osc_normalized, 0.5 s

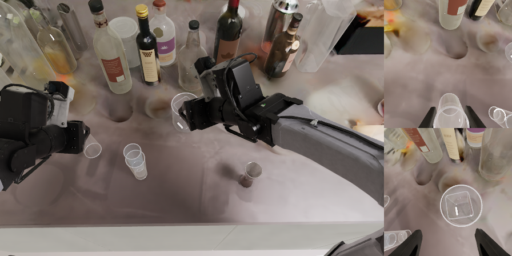R 373 -28 152, 52 51 -69, 49 -84 -25, 68. L 320 248 136, 61 -16 -78, -12 -99 10, 37. Camera 3 3 702, 49 -4 -87, -3 -100 3

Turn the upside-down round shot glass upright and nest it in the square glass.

[-0.120, -0.030, 0.057, 0.240, 0.082, -0.093, -0.50, -0.020, -0.125, 0.361, -0.258, 0.005, 0.055, 1.00]
